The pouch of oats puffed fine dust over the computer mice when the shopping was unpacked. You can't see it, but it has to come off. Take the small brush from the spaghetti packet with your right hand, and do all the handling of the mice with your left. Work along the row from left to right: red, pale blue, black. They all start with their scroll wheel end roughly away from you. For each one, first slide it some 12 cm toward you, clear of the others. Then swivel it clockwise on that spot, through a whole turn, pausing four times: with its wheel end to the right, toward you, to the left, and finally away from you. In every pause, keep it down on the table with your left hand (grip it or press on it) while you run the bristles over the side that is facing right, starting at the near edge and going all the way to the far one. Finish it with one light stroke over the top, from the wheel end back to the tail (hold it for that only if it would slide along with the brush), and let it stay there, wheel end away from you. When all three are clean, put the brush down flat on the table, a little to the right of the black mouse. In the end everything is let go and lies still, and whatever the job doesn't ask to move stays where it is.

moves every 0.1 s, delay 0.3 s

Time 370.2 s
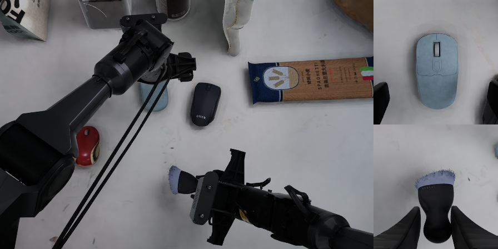C572 R508732294439571535525475594028 L483735350502598517600496508099

L500504499500500500479
L500508498500499500479
L499519498500499500489
L499531498
L500536499
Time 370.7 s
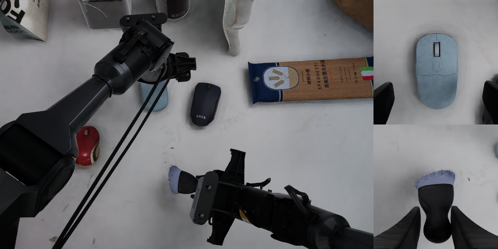C572 R508732294439571535525475594028 L483735350502598517600496508084

L500539499
L500530499
L500521500
L500513500500500500483
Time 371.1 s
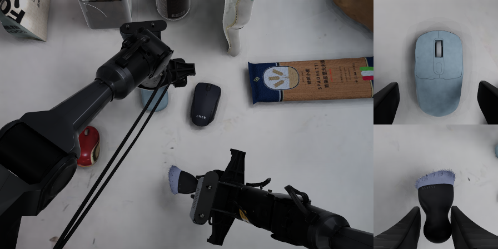C572 R508732294439571535525475594028 L483742349502598518599496509079

L500510499500500500483
L500510499499500500492
L500509498
L499509498
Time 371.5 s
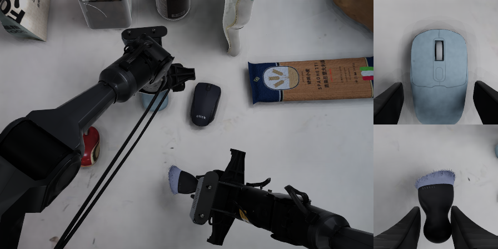C572 R508732294439571535525475594028 L483746349502598518599496509066

L500507499
L500505499499501500484
L500503499500500500484
L500501500500500500492
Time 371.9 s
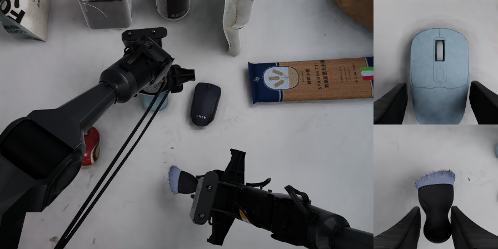C572 R508732294439571535525475594028 L483747349502598518599496509062

L500501500500500500492
L500501500500500500492
L500500494
L499499488
L499500474
L499501461
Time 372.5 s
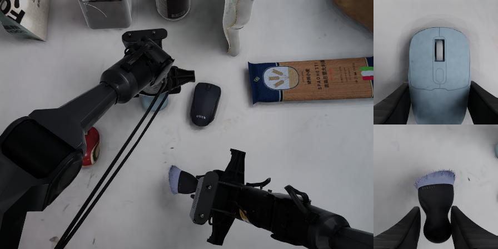C572 R508732294439571535525475594028 L483748349502598517599496509055

L499501453
L498501450
L497501449
L497502449
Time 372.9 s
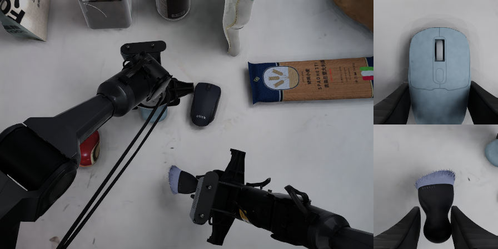C572 R508732294439571535525475594028 L483748341503598518600495509055

L497502454
L497501458
L496501470499503501490
L496501481499507501490
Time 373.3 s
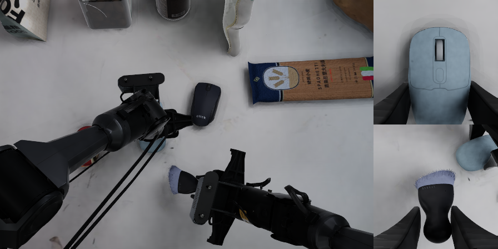C572 R508732294439571535525475594028 L482748325503598518600495508055

L495501490499526501490
L495501494499543502490
L494500496499558502490
L494500498500562502490
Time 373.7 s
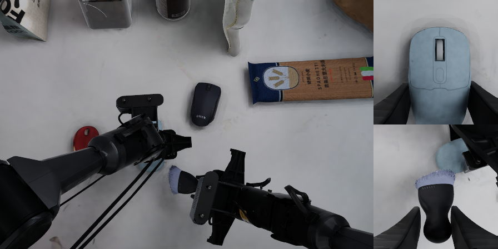C572 R508732294439571535525475594028 L482748316505598519600495502055

L496500499500547501490
L497500499500550500490
L497501499499553500490
L497500499499545500490
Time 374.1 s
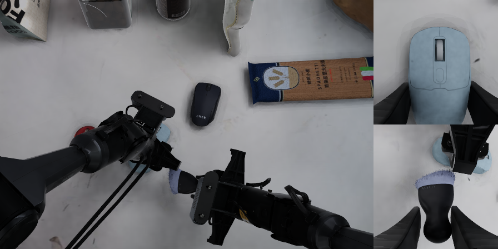C572 R508732294439571535525475594028 L481748316513598512584496446055

L498500500499546501490
L499500501498549501490
L499501500498542501490
L499502497498530500490
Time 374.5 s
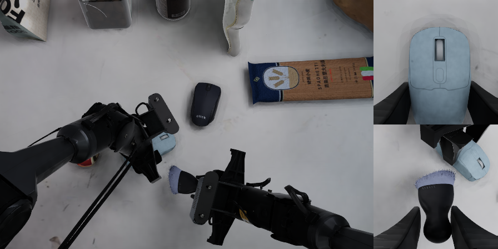C572 R508732294439571535525475594028 L481748315518598505544496410055

L499503495497515500490
L499504496497507500490
L499504497497502501490
L499503497497500501490
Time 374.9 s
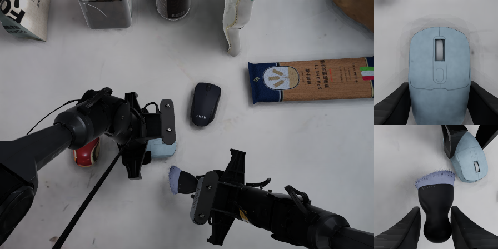C572 R508732294439571535525475594028 L481748316518598498504497400054

L499504497497500501490
L499504497497500501490
L499503497497500500490
L499503497
L499503497
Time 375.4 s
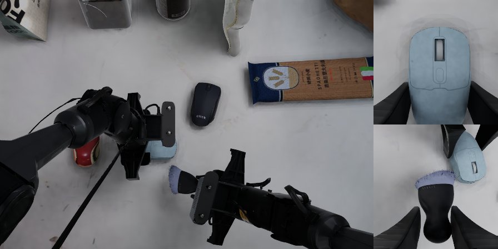C572 R508732294439571535525475594028 L481748316518598497500497400054

L499503497
L499503497
L499503498
L499503498
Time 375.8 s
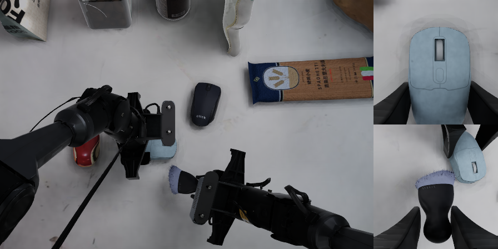C572 R508732294439571535525475594028 L481748316518598496500496400054

L499503498
L499503497
R498509507 L499503497
R497517515501499500490 L499503497
R496518521 L499503498
R493513525 L499503498
R491506522502499503490 L499503498
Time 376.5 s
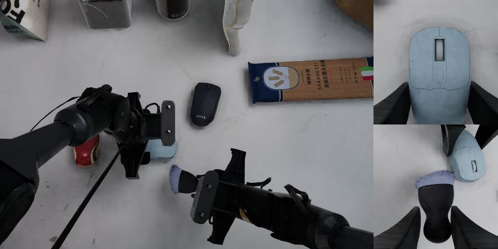C572 R508733295440572535525475594028 L481748316519598496500496400054

R491502516502499503490 L499503498
R494500513502498502490 L499503498
R497499514 L499503498
R498498518 L499503498
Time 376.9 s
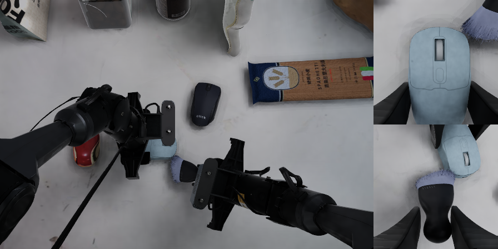C572 R508738301440572535525476594028 L481748316519598496500496400054

R497497520 L499503498
R496497522 L499503498
R494497522 L499503498
R492497523 L499503498
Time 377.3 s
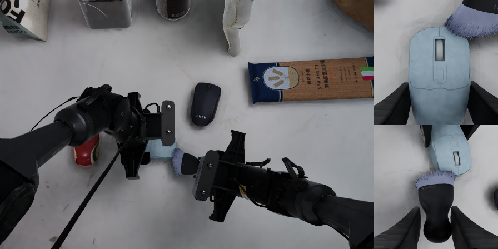C572 R509739305440572535524474594028 L481748316519598496500496400054

R491496524 L499503498
R490496524 L499503498
R489496523500499503490 L499503498
R487496520 L499502498
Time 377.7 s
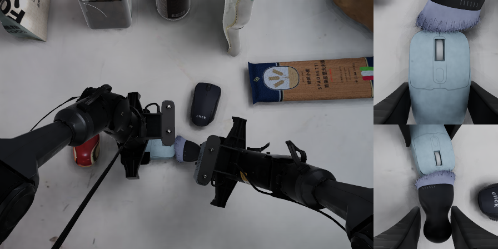C572 R510739312440572535524474594028 L481748316519598496500496400054

R487496518 L498503498
R487498514 L499503498
R488499512 L499503498
R495500514 L498501499
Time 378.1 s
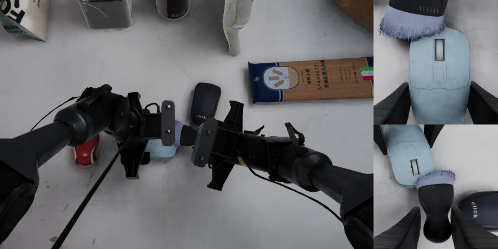C572 R508738319440571536525474593028 L481748316519598496500496400054

R503501516 L497499500
R510497506 L497499500
R513492495 L498499500
R512488475 L498498500499500501514
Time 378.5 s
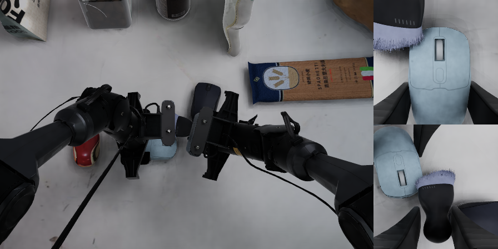C572 R507738324439571536525474593028 L481748316519598496500495400054

R511486461 L498496499499500501508
R506489452 L498482500500500501520
R501491449 L500464503502500500514
R496494449 L501457505503499499508
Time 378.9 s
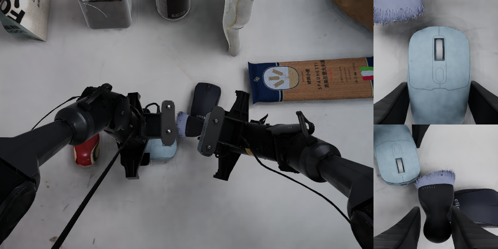C572 R512736321439571536525475593028 L481749315518598494500493400061

R494498451 L502455507504497499500
R490502462 L502467505504482501500
R487506473 L502478504503467504500
R490504486 L503486503501449507500
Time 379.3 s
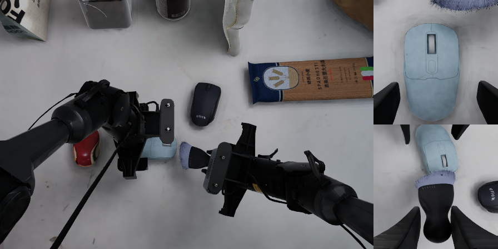C572 R512732304438570535525475594028 L480743314516598491500491400078

R494502494 L504489502500437508500
R498503497 L505488503499429508500
R499503497 L505490504497427507500
R499503497 L504492504494426506500
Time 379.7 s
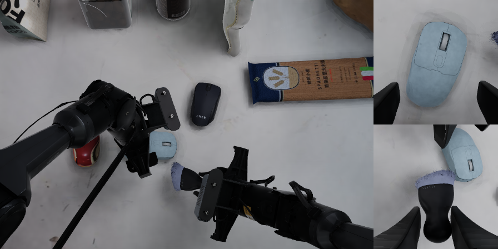C572 R509733296438570536525475593028 L480740315511599495539491409078

R499503497 L504492504493426504500
R500503498 L505492504492427502500
R500503499 L505492504492427499500
R500502499 L505492504492426496500
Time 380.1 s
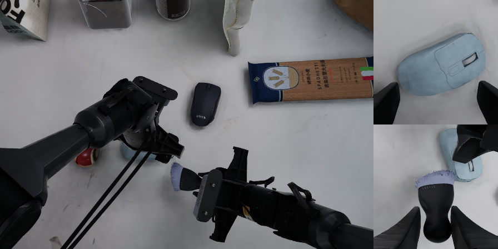C572 R509733295438570536525474593028 L480740315504600495594495468078

L504492505493425494500
L505492505494425492500
L505492505496425491500
L505491507500432490500
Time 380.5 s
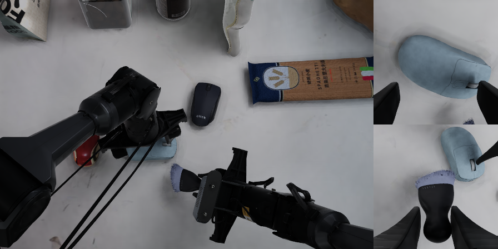C572 R508733295438570535524474594028 L480741315508599489588498548078

L505488509503439490500
L504487509504459492500
L504487509505476494500
L504487508505490496500
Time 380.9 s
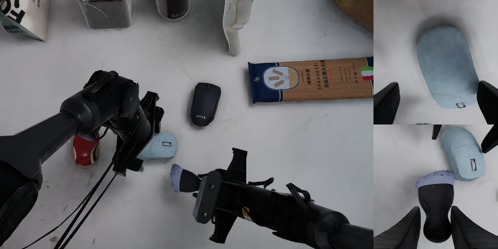C572 R508733295438570535524474594028 L479743313521598493527501596078

L503487506504495497500
L503487506504497498500
L503487506504498498500
L503487506504498498500
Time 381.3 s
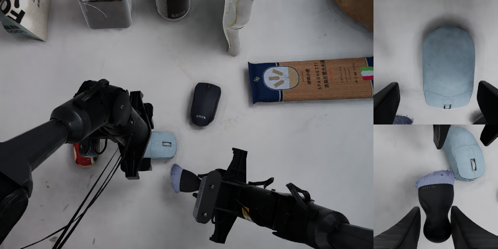C572 R508733295438570535524474594028 L480743314525597500500500600078

L502489506504499498500
L501493504503500499500
L500497503
hold
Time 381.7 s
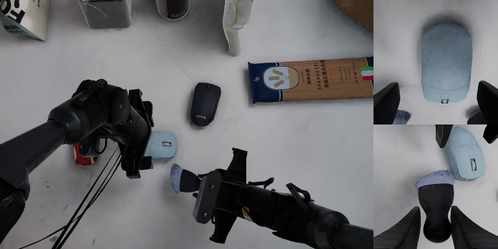C572 R508733295438570535524474594028 L480741314526596502498498600078

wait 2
L500502502
L500505504
L500513504
L501521504
L500525502
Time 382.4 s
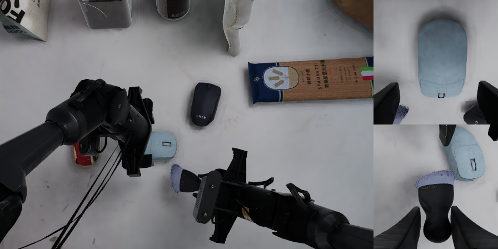C572 R508733295438570535524474594028 L481740315527596504497497600078

L500526499
L500520497
L500514496
L499509496498501500484
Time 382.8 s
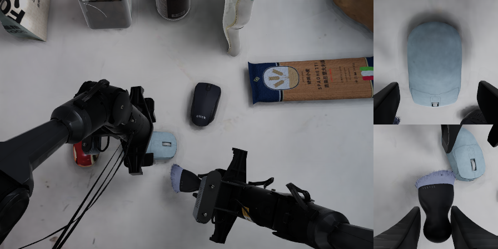C572 R508733295438570535524474594028 L481744317527596506498495600078

L499507496498501500484
L499507496498501500491
L499507496
L499507496
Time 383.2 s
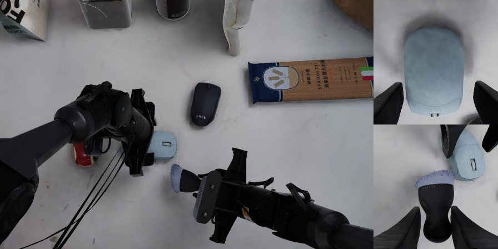C572 R508733295438570535524474594028 L481747317527596506498494600067

L499505497
L499503498
L500501499500500500484
L500501499500500500484
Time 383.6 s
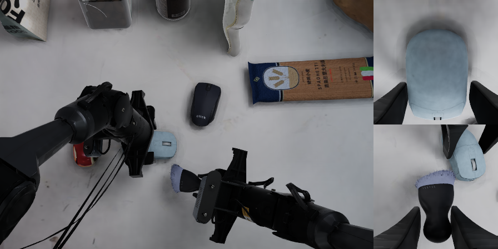C572 R508733295438570535524474594028 L481748317527596505499495600062

L500500500500500500492
L500500500500500500492
L500500500500500500492
L500499499500508500490
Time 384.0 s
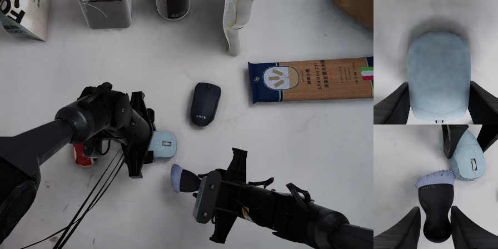C572 R508733295438570535524474594028 L481749316527596504499496600055

L500498499500516500490
L500498498500537500490
L500498499500553501490
L499499497500566501490
L498499495499571501490
L495498495499573501490
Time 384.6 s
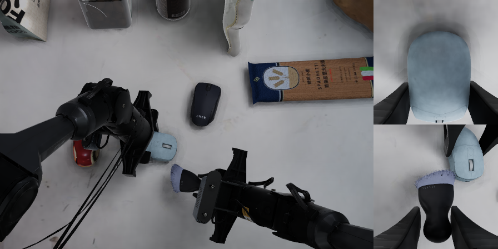C572 R508733295438570535524474594028 L481749317528596499522495597055

L494499495499573502490
L495500495500562502490
L496501496500551502490
L497501498500531502490
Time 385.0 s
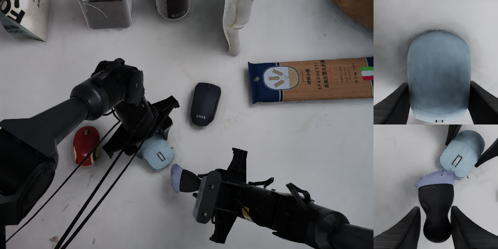C572 R508733295438570535524474594028 L482749317520596479583495555055

L497501498499517502490
L496501499499508502514
L497500499499504502512
L497489499500503502507
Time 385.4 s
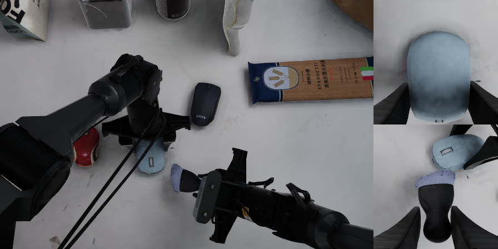C572 R508733295438570535524474594028 L482749316508596472600494508055

L498476500
L498470501502502498500
L499467503505501495500
L493476507513499483476
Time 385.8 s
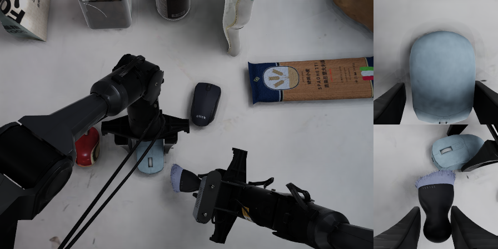C572 R508733295438570535524474594028 L481749316505595471600496504066

L487486509520497473476
L488495513522495471464
L492497515522495474475
L498502512515497484488
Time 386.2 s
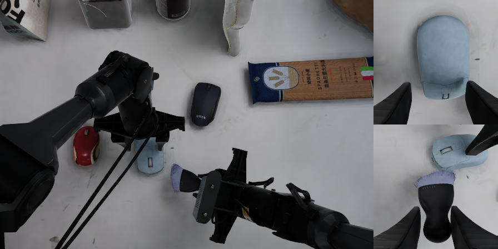C572 R508733295438570535524474594028 L479741315514596476599486502048

L502507509509499492500
L503506507505499497500
L501506505502499498500
L500504502
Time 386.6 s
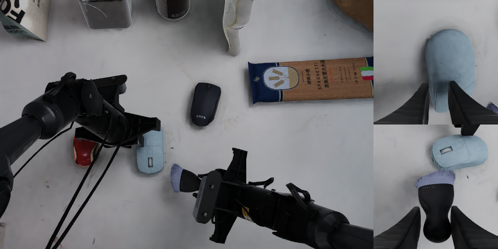C572 R508733295438570535524474594028 L476742318539592494592461501018

L500504501
L499504501
L499504501
L499504501
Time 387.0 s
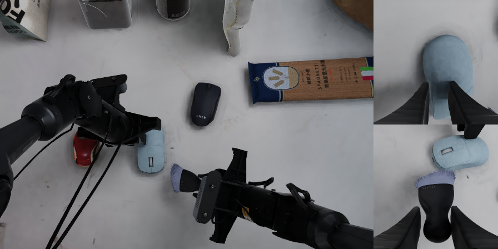C572 R508733295438570535524474594028 L477743319542591496591458500018

L499504501
L499504501
L499504500
L499503500
L498503500
